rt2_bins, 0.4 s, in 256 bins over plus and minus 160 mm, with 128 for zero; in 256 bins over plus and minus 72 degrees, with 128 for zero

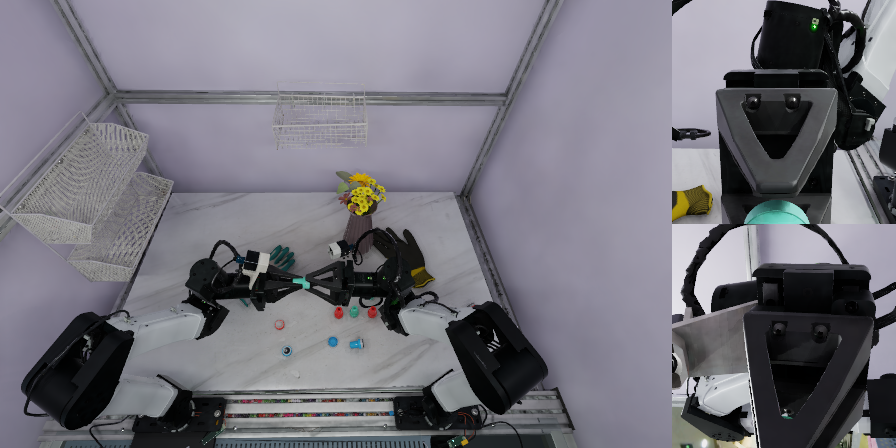R 214 -8 249, -2 99 10, -1 10 -99, 40. L 213 26 250, 0 -100 9, -100 0 0, 17. Camera -128 -52 866, 64 -1 -77, -1 -100 1

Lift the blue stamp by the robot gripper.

0 138 89 112 122 129 117 126 133 132 115 136 135 136 255
